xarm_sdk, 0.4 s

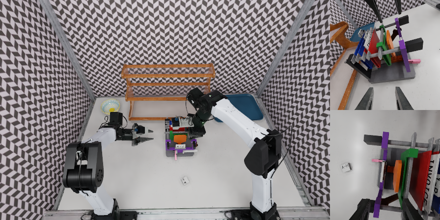R 323 -34 171, -7 36 -93, 99 11 -4, 48. L 345 148 133, 15 -93 -34, -94 -3 -34, 33. Camera -104 64 875, 64 1 -77, -1 -100 -2
right.set_servo_cartesian([323.4, -33.7, 171.2, -177.8, -21.3, 95.4])
right.set_gripper_position(438)
left.set_servo_cartesian([344.9, 148.4, 132.6, -135.1, -61.5, -129.4])
left.set_gripper_position(302)

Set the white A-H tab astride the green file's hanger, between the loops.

right.set_servo_cartesian([278.2, -16.2, 144.6, -178.3, -8.6, 100.0])
left.set_servo_cartesian([351.8, 162.8, 120.4, -163.2, -73.4, -103.2])
